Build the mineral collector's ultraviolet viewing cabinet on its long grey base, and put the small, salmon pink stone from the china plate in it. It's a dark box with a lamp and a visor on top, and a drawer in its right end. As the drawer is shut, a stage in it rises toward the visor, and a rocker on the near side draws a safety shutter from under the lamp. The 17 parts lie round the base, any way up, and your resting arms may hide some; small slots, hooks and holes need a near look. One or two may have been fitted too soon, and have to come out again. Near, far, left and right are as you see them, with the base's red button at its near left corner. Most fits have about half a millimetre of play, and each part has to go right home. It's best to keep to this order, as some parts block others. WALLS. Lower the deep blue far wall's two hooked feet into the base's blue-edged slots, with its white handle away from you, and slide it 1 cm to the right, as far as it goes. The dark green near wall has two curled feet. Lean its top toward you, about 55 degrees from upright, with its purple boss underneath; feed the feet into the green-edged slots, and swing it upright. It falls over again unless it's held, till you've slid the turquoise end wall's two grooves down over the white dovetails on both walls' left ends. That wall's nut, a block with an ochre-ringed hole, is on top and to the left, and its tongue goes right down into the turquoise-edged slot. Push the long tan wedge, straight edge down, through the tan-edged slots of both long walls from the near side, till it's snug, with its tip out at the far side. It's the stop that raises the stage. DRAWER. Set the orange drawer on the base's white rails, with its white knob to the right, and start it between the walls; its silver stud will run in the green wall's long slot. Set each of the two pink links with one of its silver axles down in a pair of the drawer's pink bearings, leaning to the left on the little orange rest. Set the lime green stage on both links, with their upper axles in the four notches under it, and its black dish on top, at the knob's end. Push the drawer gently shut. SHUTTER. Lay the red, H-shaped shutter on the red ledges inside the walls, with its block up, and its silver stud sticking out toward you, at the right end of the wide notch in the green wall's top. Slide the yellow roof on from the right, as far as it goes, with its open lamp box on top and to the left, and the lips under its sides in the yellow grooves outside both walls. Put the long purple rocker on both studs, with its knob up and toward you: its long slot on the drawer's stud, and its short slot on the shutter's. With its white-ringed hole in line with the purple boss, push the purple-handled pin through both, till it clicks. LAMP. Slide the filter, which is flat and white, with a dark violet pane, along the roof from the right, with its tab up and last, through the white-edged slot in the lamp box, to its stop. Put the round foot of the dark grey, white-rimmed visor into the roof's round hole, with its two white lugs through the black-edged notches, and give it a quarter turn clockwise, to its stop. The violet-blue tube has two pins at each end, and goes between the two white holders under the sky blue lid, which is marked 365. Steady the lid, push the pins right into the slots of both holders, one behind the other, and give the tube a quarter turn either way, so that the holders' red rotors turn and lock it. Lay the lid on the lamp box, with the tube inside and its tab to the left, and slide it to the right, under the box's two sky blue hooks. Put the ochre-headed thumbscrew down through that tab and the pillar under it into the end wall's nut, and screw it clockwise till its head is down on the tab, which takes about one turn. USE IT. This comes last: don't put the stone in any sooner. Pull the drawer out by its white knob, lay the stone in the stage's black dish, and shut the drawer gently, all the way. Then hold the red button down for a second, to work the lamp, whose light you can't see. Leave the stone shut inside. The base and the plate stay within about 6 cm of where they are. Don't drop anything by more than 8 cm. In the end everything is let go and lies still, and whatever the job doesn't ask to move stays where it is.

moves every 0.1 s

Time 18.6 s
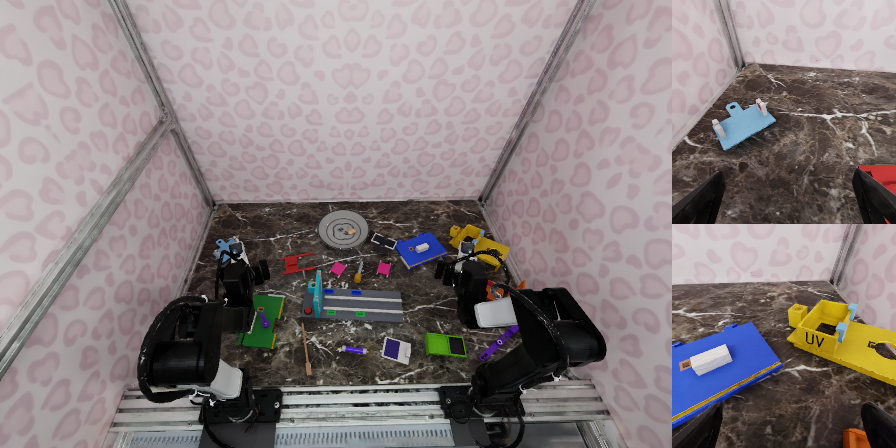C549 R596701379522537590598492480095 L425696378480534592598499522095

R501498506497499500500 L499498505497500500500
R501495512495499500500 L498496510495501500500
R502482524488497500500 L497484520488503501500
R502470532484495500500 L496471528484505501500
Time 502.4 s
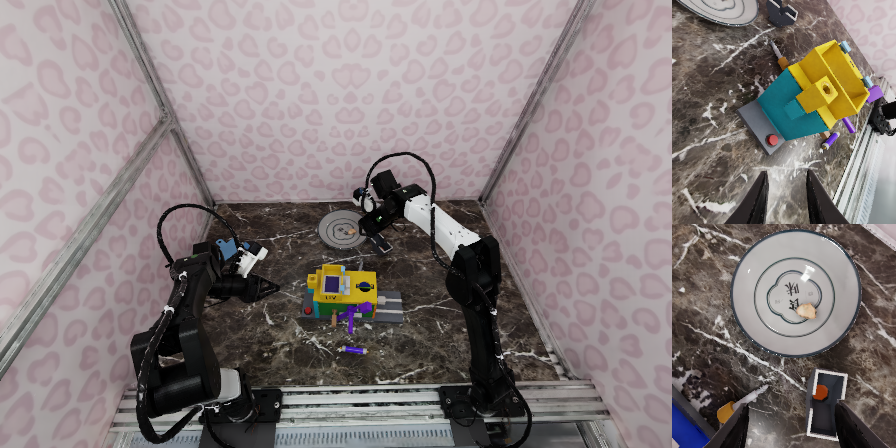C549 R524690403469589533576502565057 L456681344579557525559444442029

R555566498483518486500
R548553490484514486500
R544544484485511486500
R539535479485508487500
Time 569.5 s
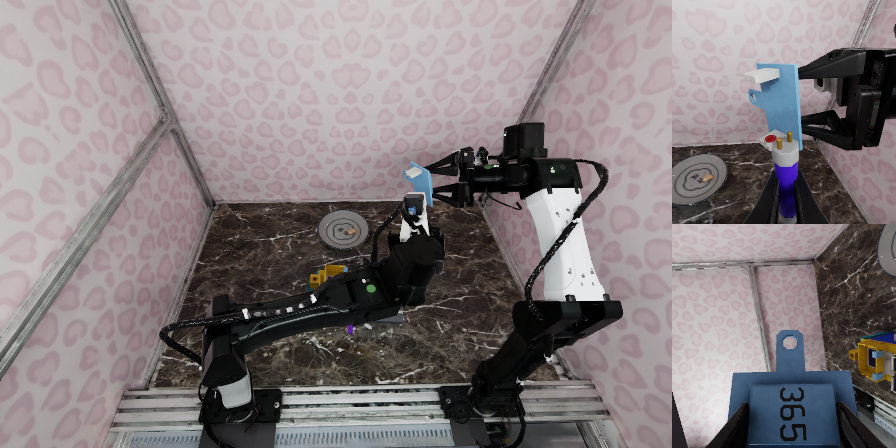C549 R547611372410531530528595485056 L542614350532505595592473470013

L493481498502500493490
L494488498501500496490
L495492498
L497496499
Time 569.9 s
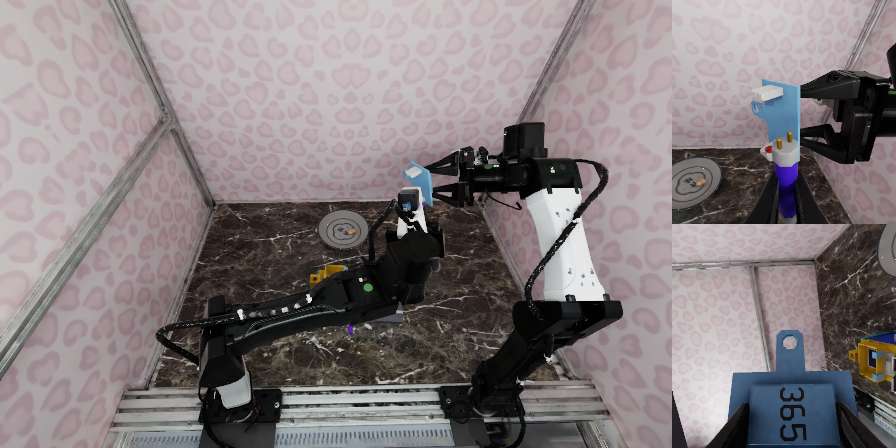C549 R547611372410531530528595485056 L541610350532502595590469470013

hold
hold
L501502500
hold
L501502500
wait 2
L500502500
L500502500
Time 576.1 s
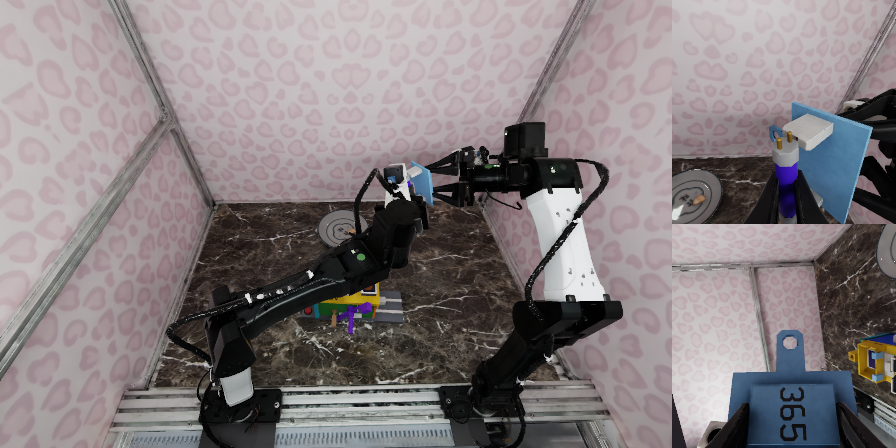C549 R548611372410531531528595485056 L538612368532503595590468471013

L502503500
hold
hold
L500498499
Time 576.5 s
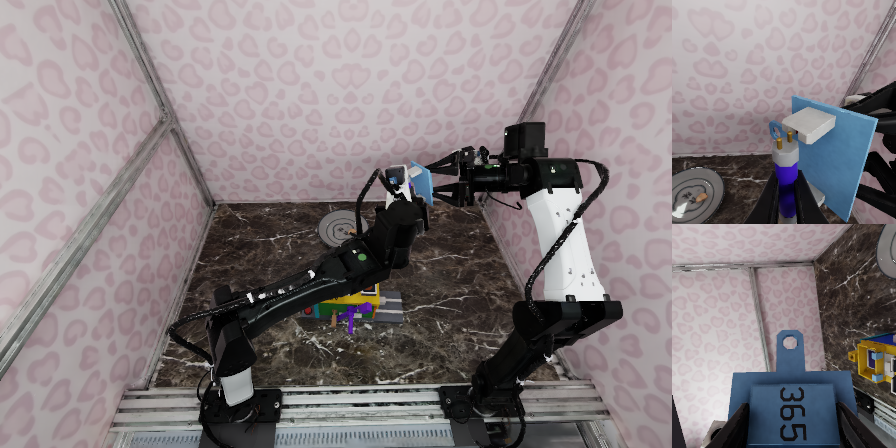C549 R548611373410531531528595485055 L538613368532504595590469471013

L500497499
L500498499
L500498499
L500498499
L500498499
L500498499
L499498499
L500498499
L501498499
L502497499
L502497499
L502498500
hold
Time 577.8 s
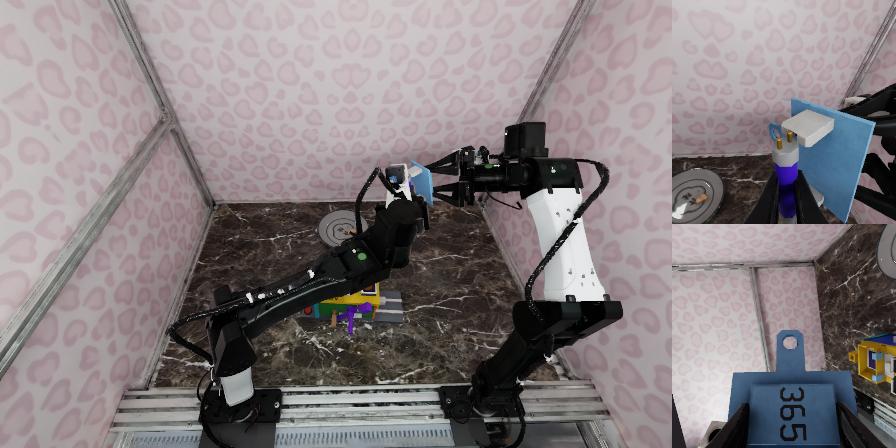C549 R548611373410531531528595486055 L538612368532504595590469471013

hold
hold
hold
hold
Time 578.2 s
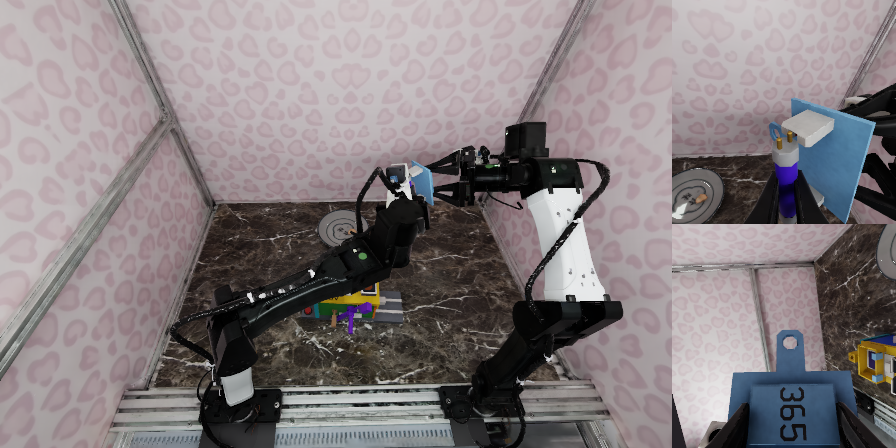C549 R548611373410531531528595486055 L539612368532504595590469471013

L502500500
L502500500
L502500501
L502499500
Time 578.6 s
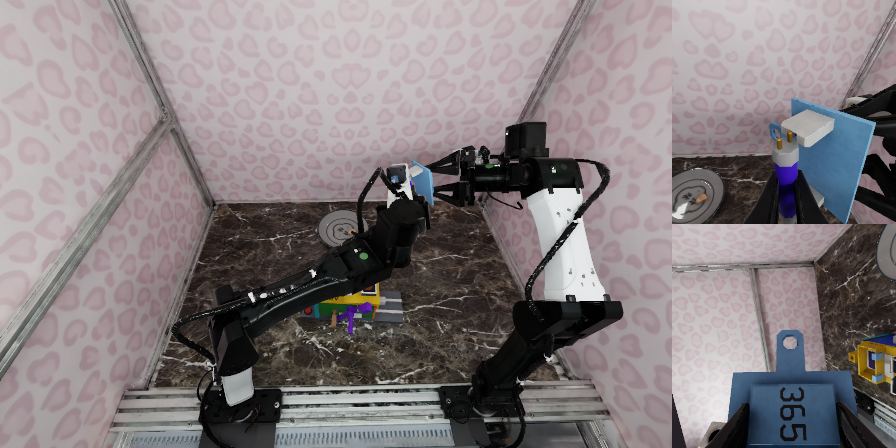C549 R548611373410531531528595486055 L539612368531504595591469472013

L502499500
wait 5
L502499499
L502499498
L502499498
L502499498
L502499498
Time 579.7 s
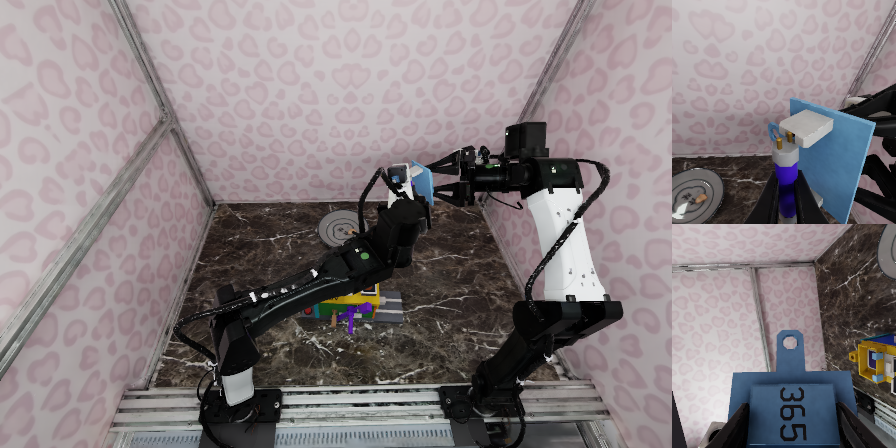C549 R548611373410531531528595486055 L539612368531504595591469472013

L501499499
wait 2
L501500500
hold
L502499501
L503499501
L505499502
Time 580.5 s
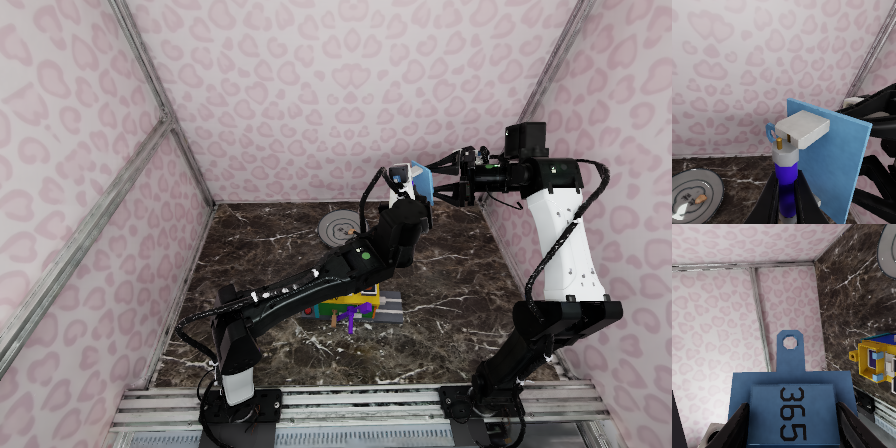C549 R548611372410531531528595486055 L540612368531504595591469472013

L505499501
L504499501
L504499502
L504499502
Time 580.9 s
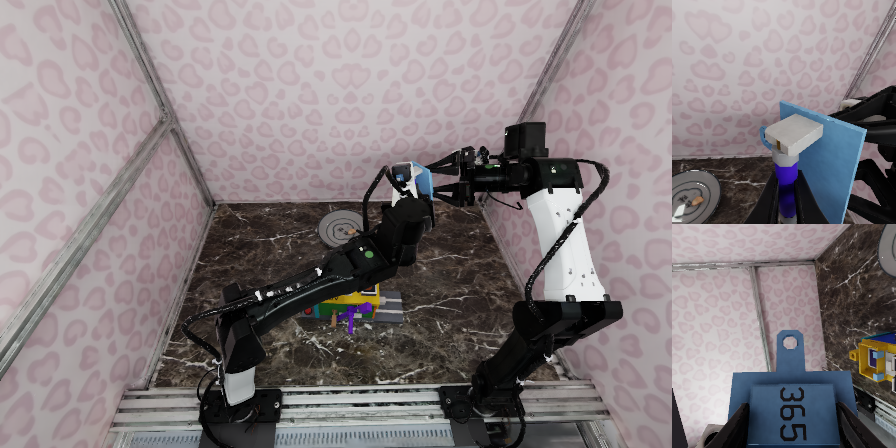C549 R548611372410531530528595485055 L541612369531503595591469472013

L504499502
L503499501
L503499501
L503499501
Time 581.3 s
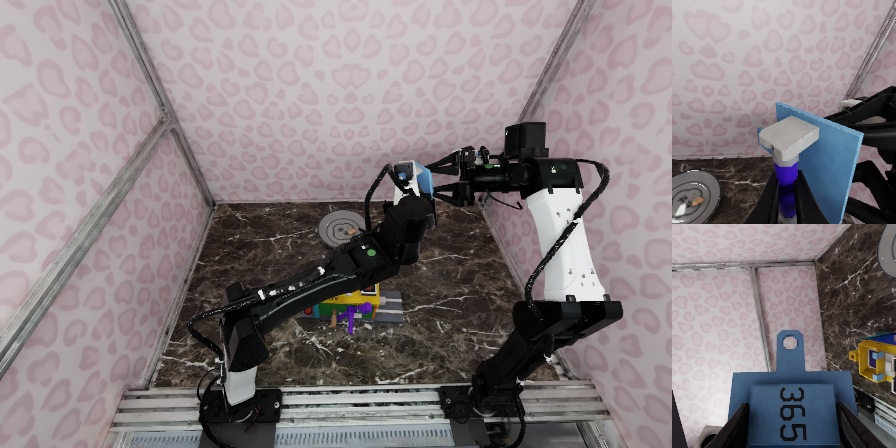C549 R548611372410531531528595486055 L542612369530504595591469472013

L503498501
L503498501
L502498500
L502498500
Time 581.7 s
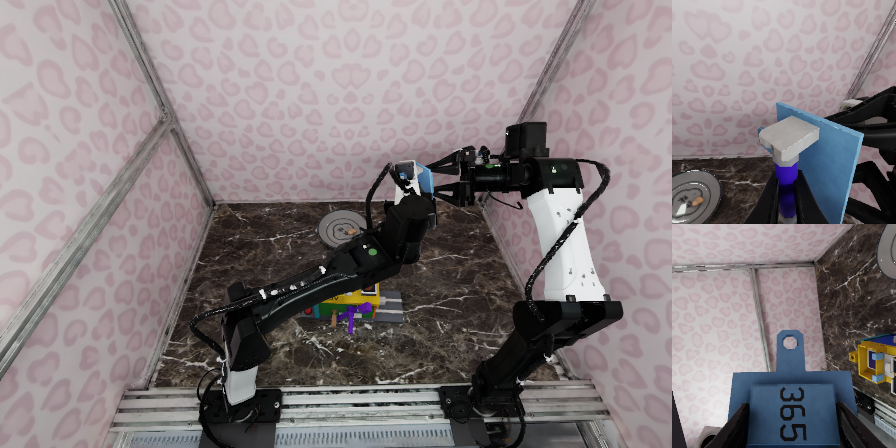C549 R548611373410531531528595486055 L542612370530504595591469473013

L502498500
L502499500
L502498500
L502498500
L502498500
L502498500
L502498500
L502498499
L502498499
L502498499
L501499500501503499490
L500499501502504498490
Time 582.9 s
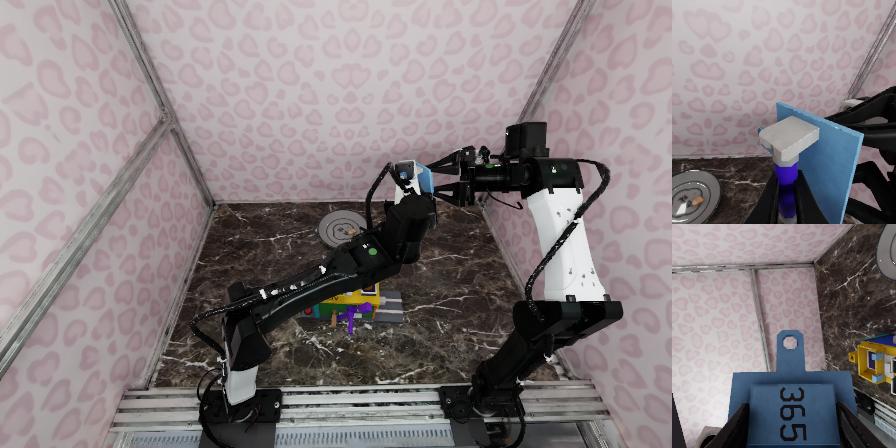C549 R548611373410531532528595485055 L542612370530504595591469472013

L500499501502506498490
R499500498 L500499500503507498490
R498499497 L499498498503510498490
R497499495 L498497496504511499490
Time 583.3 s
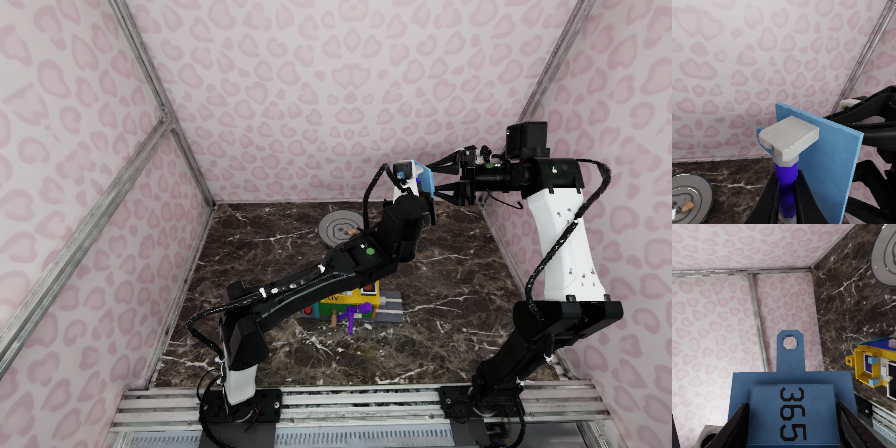C549 R549611374412533534529594485055 L543612371534502594589468468013

R497498495499497502490 L498496495505514499490
R497498495499497502490 L498496494506515499490
R497498495499497502490 L498496494507517499490
R497497496 L499495493508519498490
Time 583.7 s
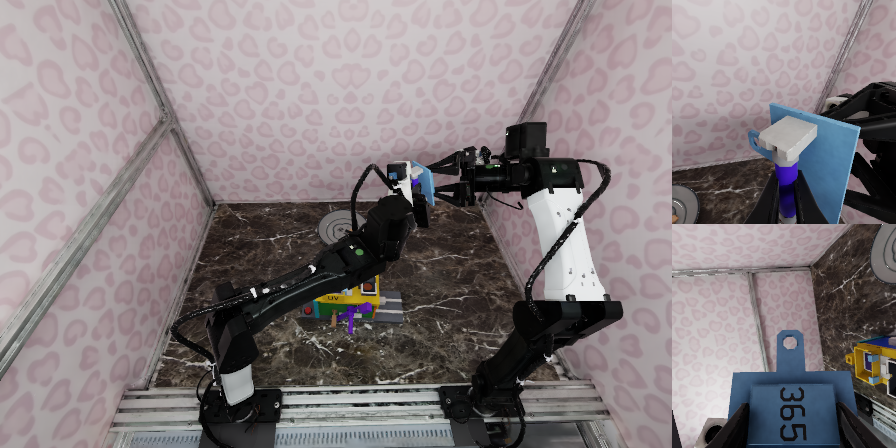C549 R549612373411533533529594484055 L543612370546499589584467456013

R497497497 L499495493509521498490
R498496497 L499495493509522497490
R498496497 L499494492510524497490
R498496496 L499494491510524497490
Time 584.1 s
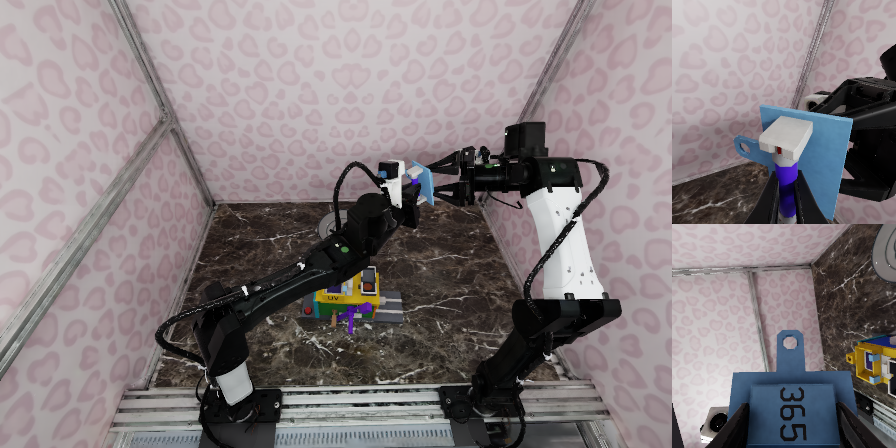C549 R549612374411532532529594484055 L543612370566491575570469436013

R498497496 L499495491510525497490
R498497497 L499496491510525496490
R498498497 L498497491510526496490
R498498497 L498497492510526496490
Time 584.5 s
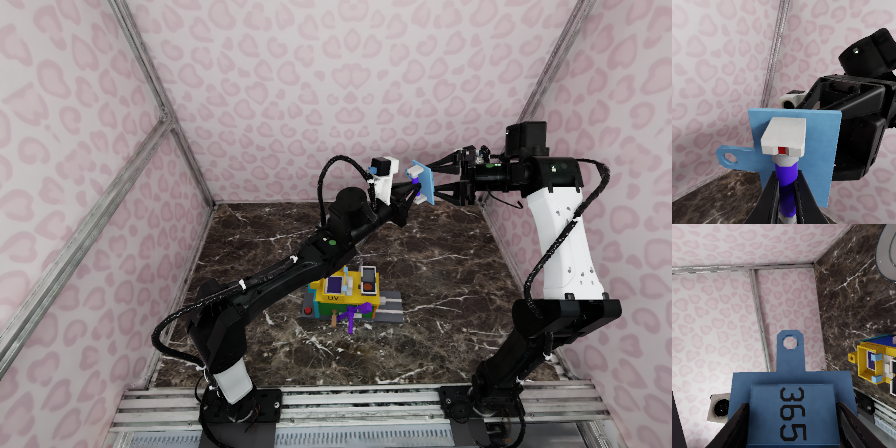C549 R548611373410531531528595485055 L543611369583484554549474417013

R498499498 L499499493509526495490
L500501495508525495490
R501502501 L500502496507524494490
R501502501 L500502498506523495490
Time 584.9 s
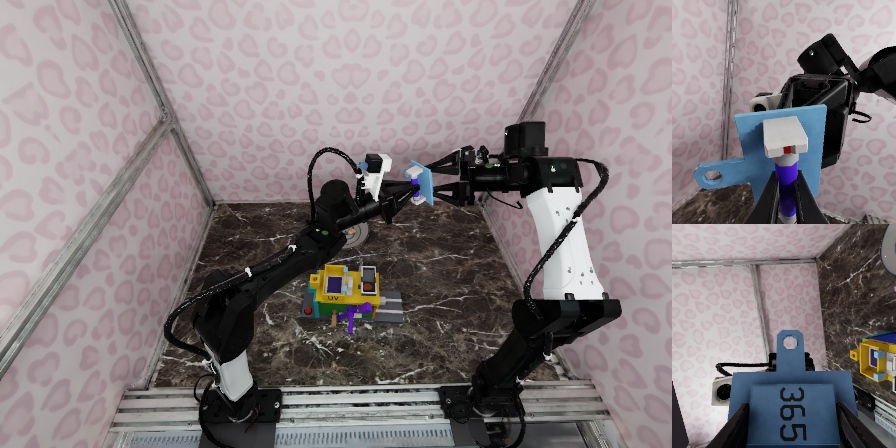C549 R548610372409530529527595486055 L543611368594476526522481404013

R502502502500503498490 L499502500506521495490
R502501502499503498490 L499501501505520496490
R502501502 L499501501504519496490
R503500502 L500500501504518496490
